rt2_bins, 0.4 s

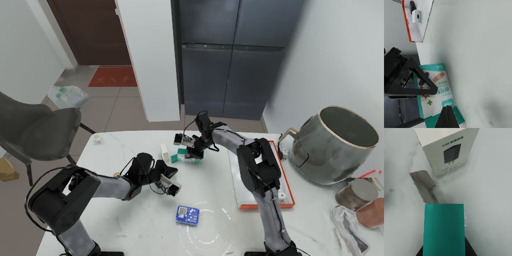R 425 -4 45, 5 58 -82, 99 -10 -1, 28. L 332 46 62, 47 -72 -50, -42 32 -85, 0. Camera -85 -34 846, 64 1 -77, 0 -100 -1

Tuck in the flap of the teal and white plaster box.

0 121 110 132 129 125 130 183 128 128 128 128 128 128 255
